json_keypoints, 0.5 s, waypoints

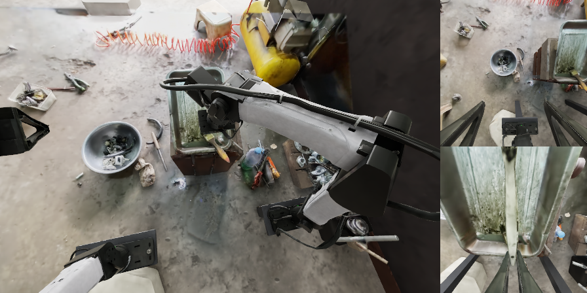R 337 -43 112, 26 3 -97, 2 -100 -3, 10. L 273 327 317, 48 -2 -88, -3 -100 1, 92. Camera 98 27 598, 32 -16 -94, -19 -98 10
{"right": {"points": [305.5, -47.1, 227.8, 336.3, -28.2, 112.4, 336.8, -57.9, 111.5]}, "left": {"points": [214.9, 329.7, 422.7, 271.0, 271.5, 317.8, 274.1, 383.3, 317.1]}}

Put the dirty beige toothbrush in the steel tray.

{"right": {"points": [339.3, 16.5, 221.5, 382.4, 21.7, 109.2, 378.1, 2.2, 108.4]}, "left": {"points": [214.9, 329.7, 422.8, 271.0, 271.5, 318.0, 274.2, 383.3, 317.3]}}
